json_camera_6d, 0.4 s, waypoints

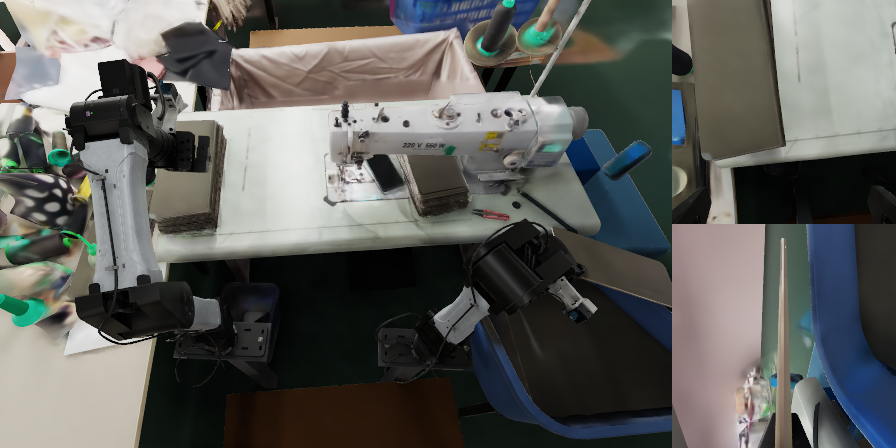R 553 105 834, 95 2 32, -27 58 77, 7. L -297 -126 713, -1 2 100, 100 4 1, 95. Camera 865, 0 -50 -86
{"right": {"position": [0.553, 0.105, 0.834], "rotation": [0.175, 0.811, -0.557, -0.268, 0.584, 0.766], "gripper": 0.007}, "left": {"position": [-0.297, -0.126, 0.713], "rotation": [0.039, -0.999, 0.016, 0.999, 0.039, 0.014], "gripper": 0.095}}

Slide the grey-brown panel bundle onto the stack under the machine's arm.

{"right": {"position": [0.500, 0.054, 0.796], "rotation": [0.535, 0.688, -0.491, -0.454, 0.724, 0.519], "gripper": 0.000}, "left": {"position": [-0.297, -0.126, 0.713], "rotation": [0.039, -0.999, 0.015, 0.999, 0.039, 0.014], "gripper": 0.095}}
